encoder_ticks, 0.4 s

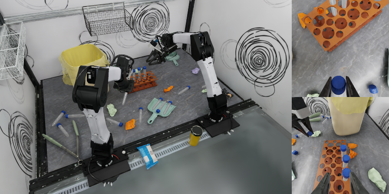R joints 4 133 112 -60 -66 -77, 462 -121 146, 0 92 -40, 100 -3 -5, 31. L joints -34 93 59 -25 1 5, 325 79 99, 43 -31 -85, -63 -78 -3, 20. Camera -439 297 792, 66 -29 -69, -40 -92 0
2091,3560,3325,1364,1294,1177,31,1662,3102,2724,1759,2056,2104,20

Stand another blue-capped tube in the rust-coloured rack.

2190,3388,3202,1326,1506,1136,31,1676,3077,2693,2000,2077,2102,7
